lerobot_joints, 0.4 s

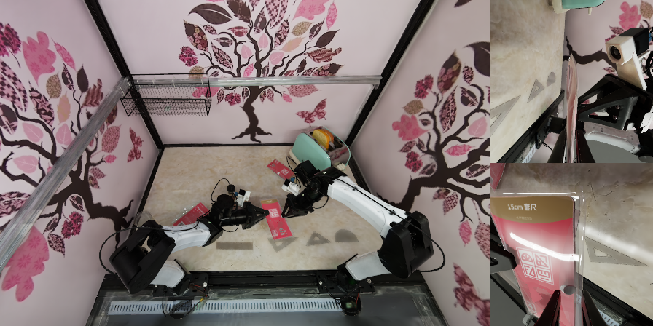R joints 26 85 68 -66 -32 19, 205 -99 170, -14 52 -84, 15 -83 -54, 20. L joints -42 82 27 40 36 -83, 212 -16 168, 20 -95 -22, 7 -21 98, 9. Camera -129 64 881, 64 -1 -76, -2 -100 -1
{"right_j1.pos": 26.4, "right_j2.pos": 84.6, "right_j3.pos": 68.5, "right_j4.pos": -66.4, "right_j5.pos": -32.3, "right_j6.pos": 18.6, "right_grip.pos": 22, "left_j1.pos": -42.1, "left_j2.pos": 81.9, "left_j3.pos": 26.6, "left_j4.pos": 39.9, "left_j5.pos": 36.2, "left_j6.pos": -83.5, "left_grip.pos": 10}

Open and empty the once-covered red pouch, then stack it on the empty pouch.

{"right_j1.pos": 15.7, "right_j2.pos": 84.3, "right_j3.pos": 58.6, "right_j4.pos": -59.3, "right_j5.pos": -53.6, "right_j6.pos": 8.1, "right_grip.pos": 15, "left_j1.pos": -41.3, "left_j2.pos": 91.0, "left_j3.pos": 22.1, "left_j4.pos": 62.5, "left_j5.pos": 37.2, "left_j6.pos": -88.2, "left_grip.pos": 2}
